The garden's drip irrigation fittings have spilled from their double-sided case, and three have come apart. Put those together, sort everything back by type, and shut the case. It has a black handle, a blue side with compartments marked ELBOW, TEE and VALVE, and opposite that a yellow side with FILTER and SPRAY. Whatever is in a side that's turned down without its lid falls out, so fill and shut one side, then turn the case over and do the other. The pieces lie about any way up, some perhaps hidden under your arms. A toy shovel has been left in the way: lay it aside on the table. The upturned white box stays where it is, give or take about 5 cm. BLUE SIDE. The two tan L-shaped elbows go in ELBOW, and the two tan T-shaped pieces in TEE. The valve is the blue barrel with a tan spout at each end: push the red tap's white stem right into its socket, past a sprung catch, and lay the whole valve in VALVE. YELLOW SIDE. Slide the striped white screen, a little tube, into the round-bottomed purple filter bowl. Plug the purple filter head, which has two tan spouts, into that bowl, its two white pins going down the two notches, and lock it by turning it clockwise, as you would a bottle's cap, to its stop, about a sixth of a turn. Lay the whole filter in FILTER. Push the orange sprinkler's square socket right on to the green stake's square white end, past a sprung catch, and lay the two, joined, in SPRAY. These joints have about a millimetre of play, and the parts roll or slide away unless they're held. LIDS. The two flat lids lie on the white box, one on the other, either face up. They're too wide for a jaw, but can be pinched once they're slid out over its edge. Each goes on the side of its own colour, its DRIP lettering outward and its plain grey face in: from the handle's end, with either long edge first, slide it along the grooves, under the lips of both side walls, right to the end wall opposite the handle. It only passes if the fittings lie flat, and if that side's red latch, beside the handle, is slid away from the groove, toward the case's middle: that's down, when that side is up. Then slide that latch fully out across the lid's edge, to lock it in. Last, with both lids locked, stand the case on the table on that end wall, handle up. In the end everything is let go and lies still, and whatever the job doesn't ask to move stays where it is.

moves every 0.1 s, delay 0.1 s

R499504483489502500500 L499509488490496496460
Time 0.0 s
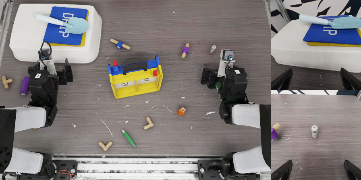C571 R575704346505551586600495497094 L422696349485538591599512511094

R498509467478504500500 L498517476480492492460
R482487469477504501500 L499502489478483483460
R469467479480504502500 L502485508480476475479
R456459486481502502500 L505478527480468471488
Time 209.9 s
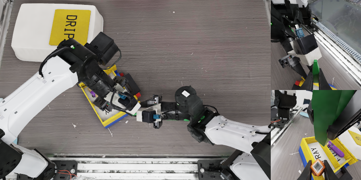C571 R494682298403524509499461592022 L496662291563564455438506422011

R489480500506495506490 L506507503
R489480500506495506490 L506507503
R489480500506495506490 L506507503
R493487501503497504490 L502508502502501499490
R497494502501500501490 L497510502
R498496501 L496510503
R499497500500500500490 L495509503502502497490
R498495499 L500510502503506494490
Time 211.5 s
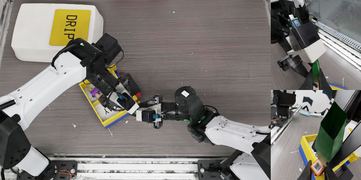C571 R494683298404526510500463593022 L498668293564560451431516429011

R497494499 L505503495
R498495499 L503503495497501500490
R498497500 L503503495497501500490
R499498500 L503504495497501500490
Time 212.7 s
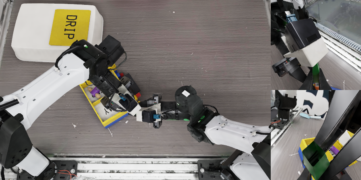C571 R493681298403523509499461592022 L499669292564558449430515430011

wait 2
L498500500499497502490
L496499501498494504490
L496498500499496503490
L496496501
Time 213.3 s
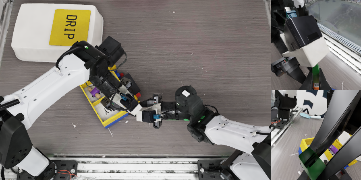C571 R493681298403524509499461592022 L499670292564558449432511428011

L496497501
L496498502503499500490
L495499502503499500490
L495500503503500500490
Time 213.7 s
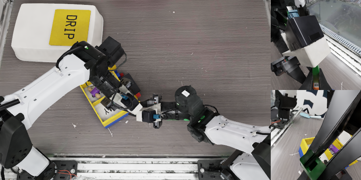C571 R493681298403524509499462592022 L500670292564558449432510427011

L495500502504500500490
L495500503504500500490
L495500503503500501490
L495500503504500501490
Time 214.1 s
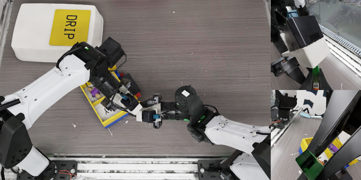C571 R493681298403524509499462592022 L500670292564557449433510427011

L495500503504500501490
L495500503504500501490
L495500503504500501490
L495500503503499501490
L496500502503499501490
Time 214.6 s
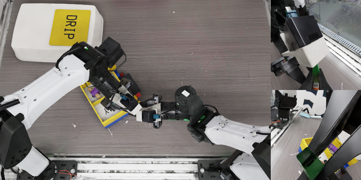C571 R493681298403524509499461592022 L499670292564557449432511427011

L497501501
hold
hold
L501499498
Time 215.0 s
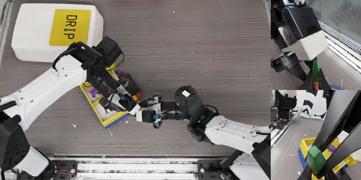C571 R493680298403523509499461592022 L498671293564560452433513427011

L501498498
L501498498
L501498498
L501498498
L501498499
L501498499
L501498499
L501498499
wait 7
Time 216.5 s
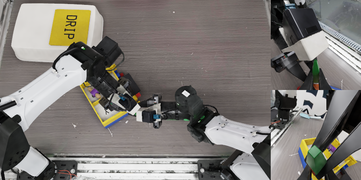C571 R493680298403523509499461592022 L498670293564559451433512427011

hold
L500501501
L499503502500501500490
L499504503
R499499500 L499506503501501501490
R498494499502499502490 L497511505502501503490
R497489498503497504490 L495516508502501505490
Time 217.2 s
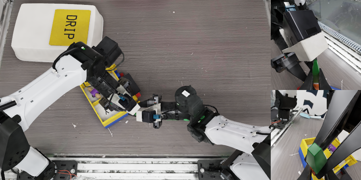C571 R493681298403524509499461592022 L498670293564559451433512427011

R496484497505496506490 L493520509503500506490
R495480496506496507490 L491523511504500508490
R495477496507495508490 L491525511504500509490
R494474495508495509490 L489528512504500510490
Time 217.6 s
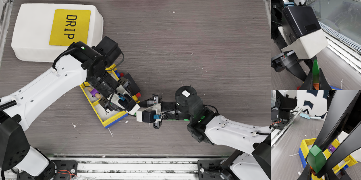C571 R493680298403523508499461592022 L498671293564559451433512427011

R494475495507495508490 L490527512504500510490
R494476496507495508490 L490526511503500509490
R495480497506496507490 L492524509502500508490
R495481497505496506490 L493523509502500507490
R497491499503499503490 L496516506500500504490
R499500501500501500490 L499509503498500501490
R500503502499501499490 L500507502499501500490
R501505501499501498490 L501505501
R500505501 L501505501
R500505501 L501505502
R500505501 L501505502
R500505501 L501505502
R501505501 L501505502
R500505501 L501505501
R500504501 L501505502
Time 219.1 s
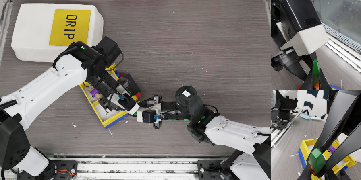C571 R493680298403523508499460592022 L498671293564559451433512427011

R500503501 L500503501
L500502501
hold
hold
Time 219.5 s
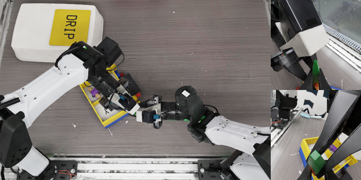C571 R493681298403524508498462592022 L498672293563559450432512427011

R499500501500500500519
R499500501500500501519
R499499501500500501517
hold
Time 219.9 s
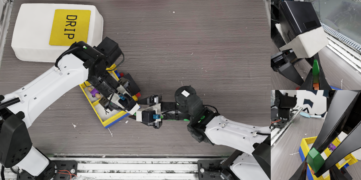C571 R493681298404525509499462592040 L498672293563559450432511427011

R499496500
R499496500
R500497498501499501500
R500498496500498500500
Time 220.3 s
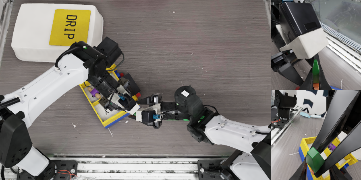C571 R493681298403524509499461592040 L498672293563559450432511427011

R509502494498496500500
R518505491497494499500
R531503498491499501500 L499502502500498502490
R541501506485504502500 L498503502499497504490
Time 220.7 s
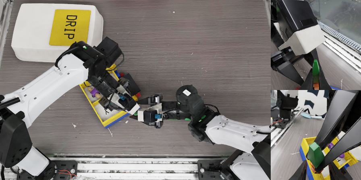C571 R495681298403524507498462592040 L498672293563559450432511427011

R532494532470516508500 L491502509498488514490
R520489553457526513500 L484500517497480522490
R509492568448529518500 L479499523498468531490
R504490579448531521500 L475496525500460536490
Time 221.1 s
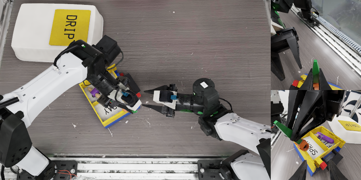C571 R505681310404521520518489598040 L496674296561566455440501420011

R504491585449532525500 L474497520502457538490
R505493585450532528500 L475498519503456538490
R506495584450531532500 L476503516503457538490
R507497585451530534500 L476506514503457538490
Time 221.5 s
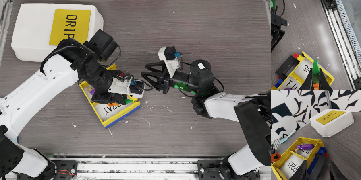C571 R505681335410516540543542580040 L489673302547585476476486404011

R507497586453529538500 L475508513503458537490
R507498586455529541500 L475511513503458537490
R506500584457527543500 L477517514503459537490
R506503583458526545500 L479521513503460536490
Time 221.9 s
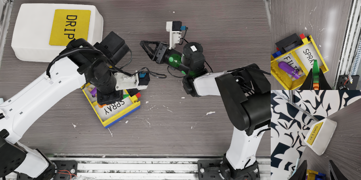C571 R505682362419509558537585538040 L485675305521597490517486403011

R502504575467521540500 L485524512503466531490
R498505567474518534500 L489525511504471527490
R495505548486511521500 L493523508503482519490
R491504532494506510500 L496520504502491512490
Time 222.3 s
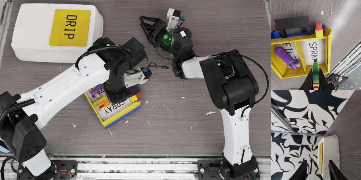C571 R503684385430501571506600504040 L483684309495599491548495413011

R496505516498503504500 L496510501502496507490
R498506508 L497504501502498504490
R499508502 L497502501503499503490
R499507502 L497502500503500503490
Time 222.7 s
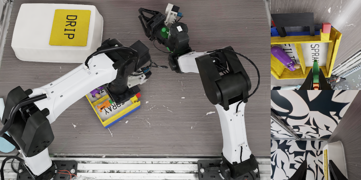C571 R502683391433498574500600502040 L482687309490599490553497415011

R499507502 L497502501503500503490
R499507502 L497502501502500503490
R499506501 L498502500502500503490
R500504501 L498502500
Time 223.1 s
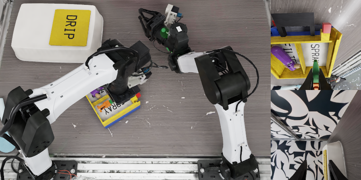C571 R502684391433499574500600502040 L482687309489599491554498416011

L498502499
L499502500
hold
hold
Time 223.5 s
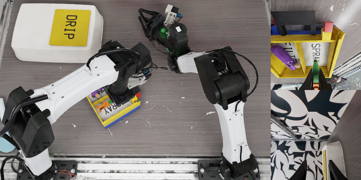C571 R502684391433499574500600501040 L482687309487599492554500416011

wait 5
L504507503501500498490
L507515506503499497490
L507523506502499497490
L506528505
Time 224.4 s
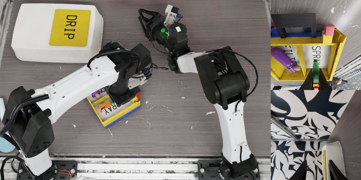C571 R502685391433499574500600501040 L482690309488599493554501416011

L504526503501499499490
L501522502500499500490
L500515500
L498510499499500501490
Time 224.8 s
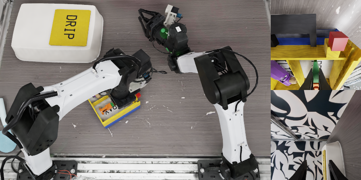C571 R502685391433499574500600501040 L482698310487599493554501416011

L498505499
L499502500
hold
hold
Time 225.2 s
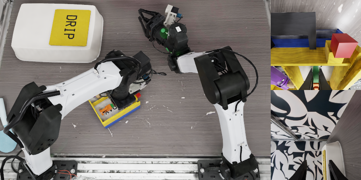C571 R502685391433499574500600501040 L482699309487599492554500416011

hold
R502499501499499499500 L500500500500500500514
R505498503498498499500 L500500500500500500511
R509495506498498499500 L498500499500500500509
R512489509 L497500497499500501500
R517484512 L494491494498500503500
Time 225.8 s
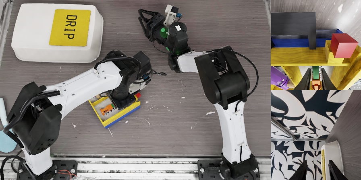C571 R502686392433502574501600499040 L482700309486599492554500416022

R518480513 L492482492497500504500
R516477511 L491467491496499504500
R514475509 L493454492497499503500
R510475506503499501500 L513449500500498499500
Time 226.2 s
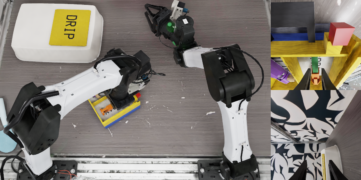C571 R508684397433503574502600497040 L481696308484598489554500416022

R508474504504499501500 L530449507503497496500
R504474502504499501500 L546469514505498493500
R502475500504499501500 L553493515504499493500
R502475500504499501500 L533513506500499497500
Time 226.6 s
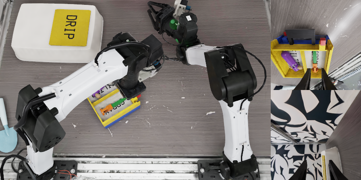C571 R511684398434503575502600497040 L493682314492600497555502416022

R502476499504499501500 L516518500498500499500
R502475499504499502500 L504509497
R502475499504499502500 L503503498
R502476499504499502500 L504499499
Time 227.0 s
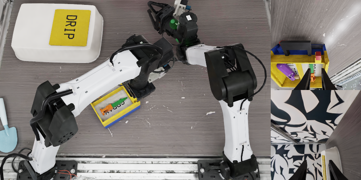C571 R511683398433503574502600497040 L498687314491599495555501416022

R501480499504499501500 L504498499
R500488499 L503498499
R499498500 L503498498
R500503500 L502498498
